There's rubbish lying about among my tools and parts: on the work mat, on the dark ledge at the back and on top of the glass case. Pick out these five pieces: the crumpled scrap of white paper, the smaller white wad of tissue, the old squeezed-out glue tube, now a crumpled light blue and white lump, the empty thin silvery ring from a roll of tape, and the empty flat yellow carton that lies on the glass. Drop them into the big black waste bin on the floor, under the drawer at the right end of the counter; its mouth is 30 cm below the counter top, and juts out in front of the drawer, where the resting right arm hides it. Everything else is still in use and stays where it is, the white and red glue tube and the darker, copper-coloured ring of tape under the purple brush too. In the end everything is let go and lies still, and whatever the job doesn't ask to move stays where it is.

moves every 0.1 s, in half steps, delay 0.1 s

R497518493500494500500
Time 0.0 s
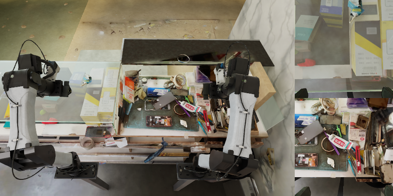C556 R580656359500587550600500500092 L405657362502588548600499497093

R493534488498488499500
R487552483497480501494
R484554480500474500494
R483558478502470501494
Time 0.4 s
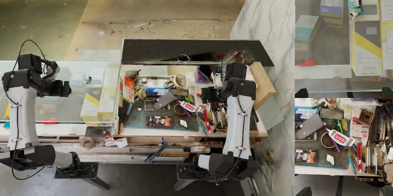C556 R579663357498588547600500505088 L405657362502588548600499497093

R483556478502468501500
R483558478502468501495
R482558479502468501500
R481558478501466503495
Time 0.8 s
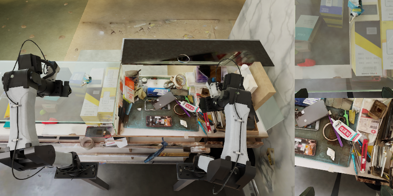C556 R577674353492589544598500518082 L405657362502588548600499497093

R480558480501466503500
R481558481502466501495
R481558481503466502500
R482558479503468502495
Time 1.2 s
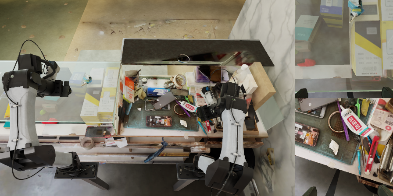C556 R575685349485591540595501532076 L405657362502588548600499497093

R480558480503468502500
R480560480503468502495
R481560481501466503500
R480560483501466503494
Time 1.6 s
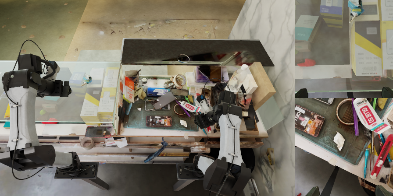C556 R573696345480591536589502546070 L405657362502588548600499497093

R480560487503466502500
R477564495502464501494
R476564501501464503495
R471562512499462502495
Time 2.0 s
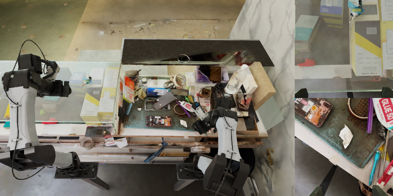C556 R571707343475592531581502559062 L405657362502588548600499497093

R465558521499462502500
R465546530499464502500
R469536530499470502500
R472526529502476501500
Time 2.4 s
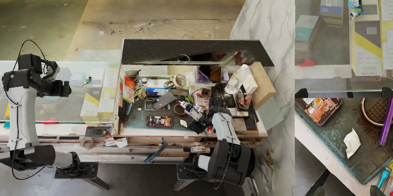C556 R567716347471593525569502572058 L405657362502588548600499497093

R481512523503484502500
R486504522503488502500
R488500526504490500500
R487496532504490500500
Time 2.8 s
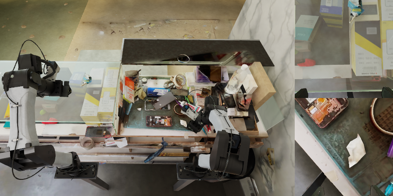C556 R565720349470593521564504577058 L405657362502588548600499497093

R490492534507490500500
R492492535507492500500
R491492532507492500500
R491494532506490499500
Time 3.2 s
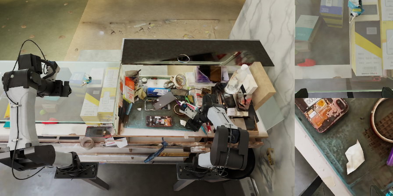C556 R564721352469593520561504579058 L405657362502588548600499497093

R494492527507492500500
R498490522507494500500
R498490518507496500500
R498490518507496500500
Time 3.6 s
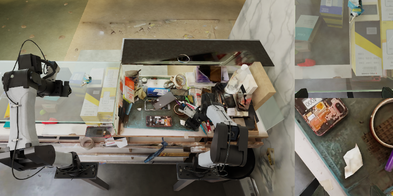C556 R563721353469593519560504580058 L405657362502588548600499497093

R498490518507496500500
R496490517507496500500
R496490517507496500500
R496490517506496499500
R498490515506496499500
R499490516506498499500
R499490516506498502500
R498490518506498502500
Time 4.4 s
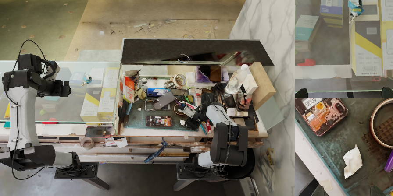C556 R563721353469593519559503580058 L405657362502588548600499497093

R496490517506498502500
R498490515506498502500
R494500520504496498500
R492510523500496496500
R491524525496496491500
R493528526496498488500
R493530526496502488500
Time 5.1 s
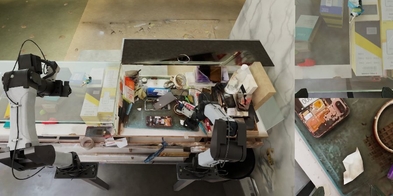C556 R562725355471594516557503582058 L405657362502588548600499497093

R494530525496502488500
R495526523498504489500
R496524521499504490500
R498520518498504492500
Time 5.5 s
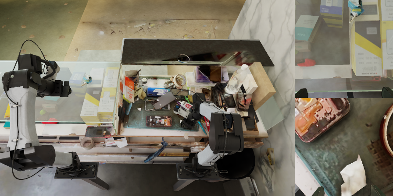C556 R560731356477597512556503583058 L405657362502588548600499497093

R499522509494504494500
R498518506495502497500
R498514506497502498500
R497516501494502498495
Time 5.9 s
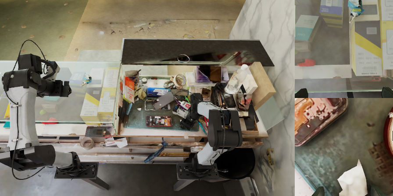C556 R560734357480598510557503582058 L405657362502588548600499497093

R498520496493502500495
R497522493493500500500
R496522491492500502500
R495522490492500502500
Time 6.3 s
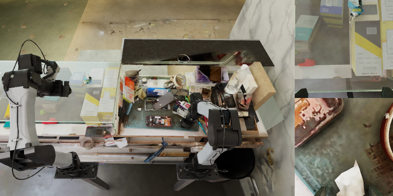C556 R561734357481598510557502582053 L405657362502588548600499497093

R495524490492500502500
R495524490490500501460
R496524488490500501460
R493522481489500502475
R492522476489500502493
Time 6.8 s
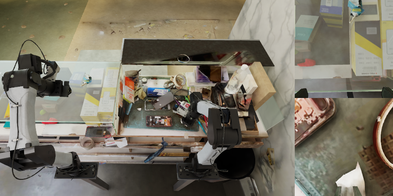C556 R561734359482598512557501582014 L405657362502588548600499497093

R492522476489500502495
R492522476489500502495
R492522476489500502495
R492504486495500504490
R492486497502500504490
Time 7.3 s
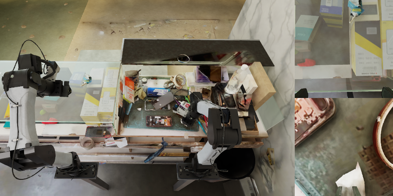C556 R561734359482598512557501582013 L405657362502588548600499497093

R492462505498500503490
R492436512495500504490
R492408531498500503490
R493392548505500503490
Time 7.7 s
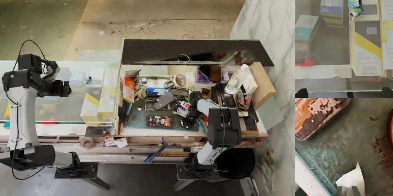C556 R561730356482598503557508582013 L405657362502588548600499497093

R493420541510500504490
R494452532512500503490
R493472519510500504490
R492474516510500504490
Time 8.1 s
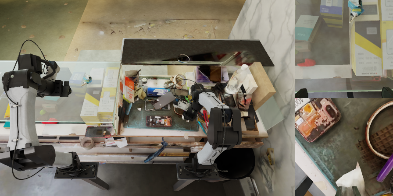C556 R561722360482598502557509582013 L405657362502588548600499497093

R494474517510500504490
R494474517510500504490
R494474517510500504490
R494474517510500504490
R494474517510500504490
R493476515508500503490
R494482510506500502490
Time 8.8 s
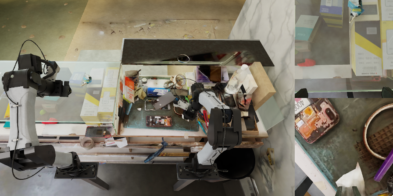C556 R561720361482598504557507582013 L405657362502588548600499497093

R497492505
R499496502
hold
hold
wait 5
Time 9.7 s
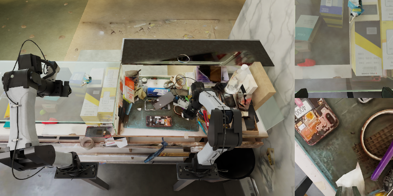C556 R560719362481598506557506582013 L405657362502588548600499497093

hold
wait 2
R510492488500512500490
R522484476500524500490
R532478461500538500490
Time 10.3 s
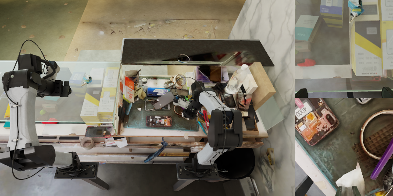C556 R560717362481598508559505581013 L405657362502588548600499497093

R544482445494546501490
R549490438490552501490
R548490440491554499490
R548492440491554499490
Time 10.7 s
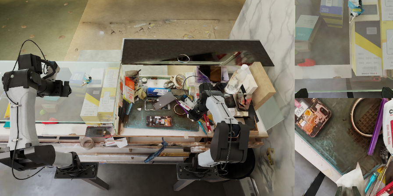C556 R566710356482597514575504566013 L405657362502588548600499497093

R550492440489554498490
R551494442489556498490
R549494441489556498490
R549496441489556498490
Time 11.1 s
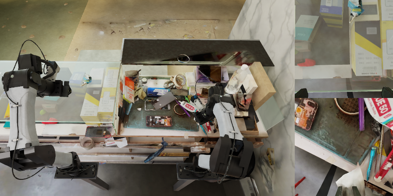C556 R573704348485597518590506543013 L405657362502588548600499497093

R550496444489554498490
R550500444489554498490
R552502445489554498490
R552504445488554500490
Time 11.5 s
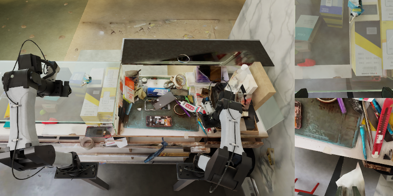C556 R580700340490597520599507515013 L405657362502588548600499497093

R552506445490552501490
R554510449491552504490
R554512449491552504490
R551518450491550506490
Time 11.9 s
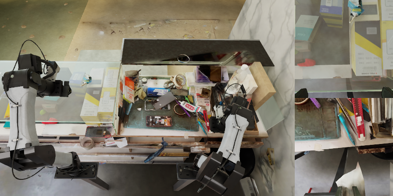C556 R589698333495597522599508486013 L405657362502588548600499497093

R550520451493548507490
R549526453495548508490
R546532453495546511490
R544538457498546515490
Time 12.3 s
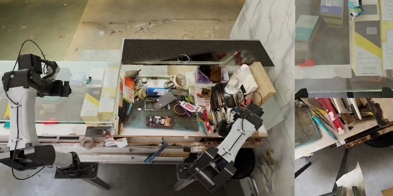C556 R598698326500597522590509458013 L405657362502588548600499497093

R548544462499546516490
R549550465501546517490
R548554466500546519490
R544558469502544520490
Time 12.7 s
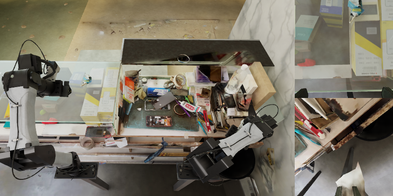C556 R608701320502597524576514436013 L405657362502588548600499497093

R542562472503544521490
R539566473505542522490
R538568474506542520490
R536570478506540520490
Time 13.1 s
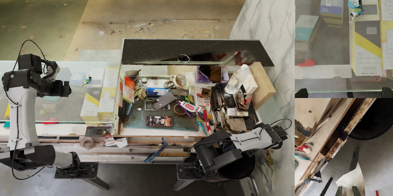C556 R617708316502596527557521421013 L405657362502588548600499497093

R533570478505540522490
R530572479505540522490
R528574478505538522490
R525576480505536522490
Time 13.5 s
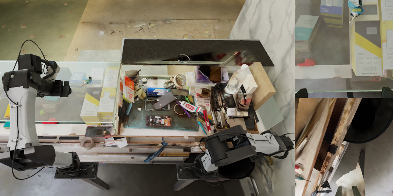C556 R626716313503595530538527412013 L405657362502588548600499497093

R523578482505534522490
R520580484504532519490
R517580485503530518490
R513582487503526518490
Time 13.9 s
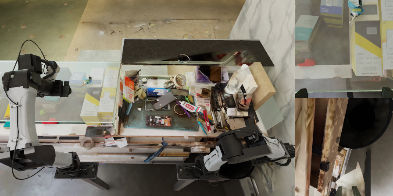C556 R634725311503594533522531408013 L405657362502588548600499497093

R510586488502524520490
R509588489500520519490
R508586491499518516490
R512582493499516513490
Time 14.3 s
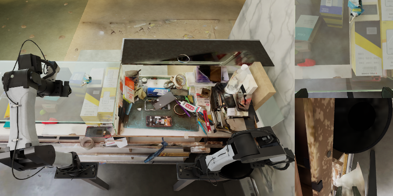C556 R639736311502594534510533406013 L405657362502588548600499497093

R513582494498514511490
R513582494496512510490
R515580498496510510490
R513576499495506508490
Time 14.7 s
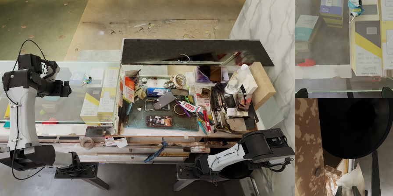C556 R643748311501594533503533406013 L405657362502588548600499497093

R509570496494504506490
R505562496494504506490
R498546496494502506490
R498542496494502506490
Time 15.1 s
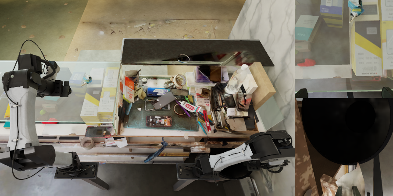C556 R646756311501594533500533406013 L405657362502588548600499497093

R499540494493500503490
R499542494493500503490
R494540494492500505490
R494540494492500505490
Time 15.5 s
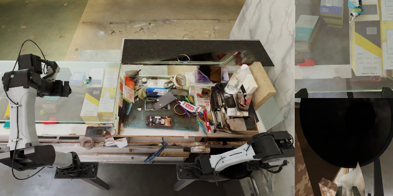C556 R647759312501594533499533406013 L405657362502588548600499497093

R496540495492500505490
R494540494492500505490
R493536493492500505490
R491530492492500505536
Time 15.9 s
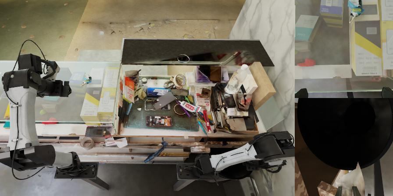C556 R648762312500594533499533406013 L405657362502588548600499497093

R489526491493500503536
R489524491495500504523
R486524491495500504500
R486524491494500506500
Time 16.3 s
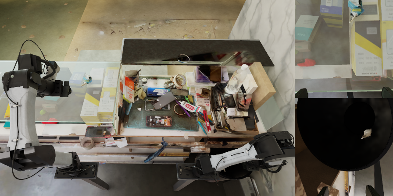C556 R649762312501595533498533405047 L405657362502588548600499497093

R486524491494500506500
R486524491494498506500
R485524490494498506500
R482524491494498506500
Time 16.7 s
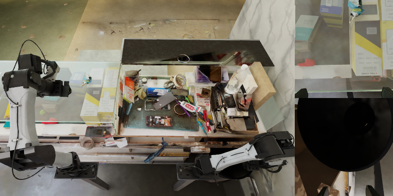C556 R649762312501595533498533405047 L405657362502588548600499497093

R482526491494500506500
R482526491494500506500
R482526491494500506500
R482526491494498506500
R482526491494498506500
R482520491494498506500
R485516493495500504500
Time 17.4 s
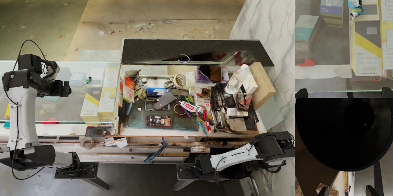C556 R649763312500595532498532405047 L405657362502588548600499497093

R485516493
R485516493
R485516493
R485516493
R484516495
R486512496
R488510497
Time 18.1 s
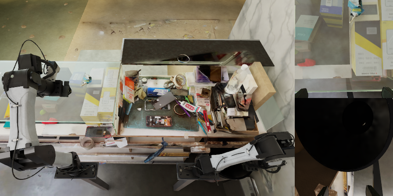C556 R649764312500595531498531405047 L405657362502588548600499497093

R487508499
R487508499
R487508499
R488508497
R488508497
R488508497
R489508498
R489508498
R489506498
R489506498
R489506498
R489506498
R491506499
R491506499
R494504498
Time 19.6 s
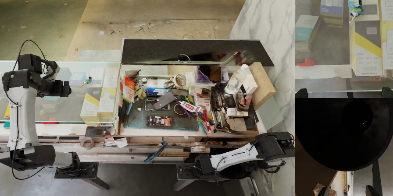C556 R648765311500595530498530405047 L405657362502588548600499497093

R494504498
R494504498
R494504498
R494504498
R494504498
R496504500
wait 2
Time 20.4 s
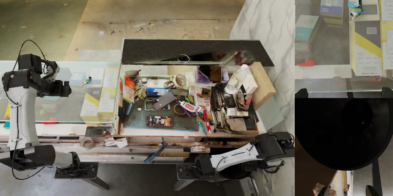C556 R647765311499595530498530405047 L405657362502588548600499497093

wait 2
R497482498
R493464496500498500500
R490430494498496499500
R496394491497494493500
R504364490497492486500
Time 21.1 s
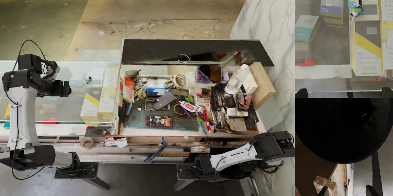C556 R643761311494595529496529404047 L405657362502588548600499497093

R499354490498490485500
R484354495496486483500
R475358498493482481500
R462364511491474477500
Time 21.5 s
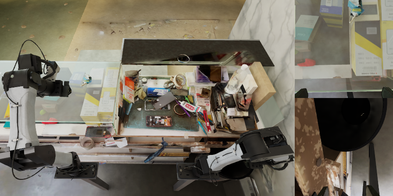C556 R639739310495596527501527404047 L405657362502588548600499497093

R451370521488470474500
R444388528488466471500
R436406530487466473500
R438428527488468478500
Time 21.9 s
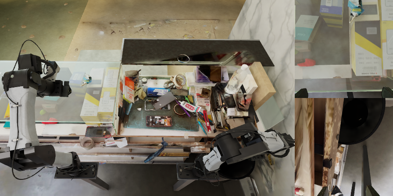C556 R630719315503597522520521404047 L405657362502588548600499497093

R441444522488472481500
R445456520491474485500
R443460518492474486500
R443464518494472487500
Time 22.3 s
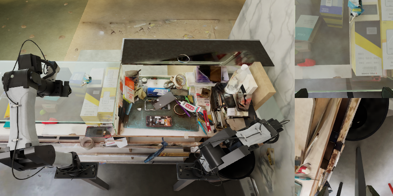C556 R619710320507598518539514409047 L405657362502588548600499497093

R440468519494472487500
R439472521495472490500
R439476518494472491500
R439478518495472492500
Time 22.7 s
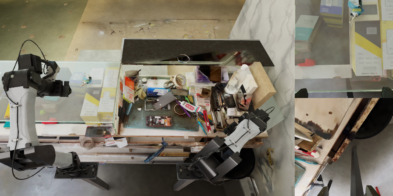C556 R609705325509598517557509418047 L405657362502588548600499497093

R440480519496470491500
R438484520498470492500
R438486520497470493500
R437490517496470495500
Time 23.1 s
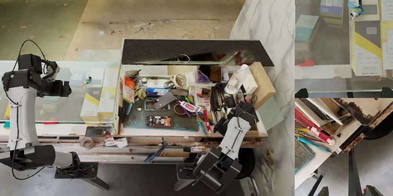C556 R598703330509598517573505432047 L405657362502588548600499497093

R439490518498470496500
R439490518500468496500
R439490521500468496500
R439488521502468497500
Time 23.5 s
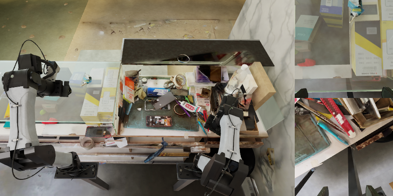C556 R586703335506598517587503450047 L405657362502588548600499497093

R440488524502468497500
R442488527504466498500
R444486533506466499500
R445482541510464499500
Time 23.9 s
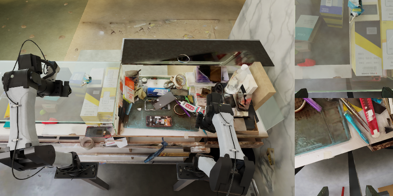C556 R575704338502599515596502470047 L405657362502588548600499497093

R444478547512462500500
R443476549513460501500
R440476550514456504500
R437476550516452505500
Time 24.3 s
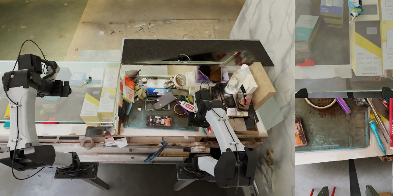C556 R566705344499599517600502491047 L405657362502588548600499497093

R435476551516450508500
R433476550515448510500
R432476551517446511500
R432476551517444511500
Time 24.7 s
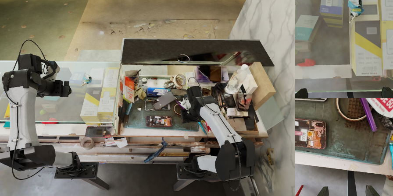C556 R556705351493598521599504515047 L405657362502588548600499497093

R433476550519444512500
R436476549519444512500
R435474546519444515500
R434474548519442515500
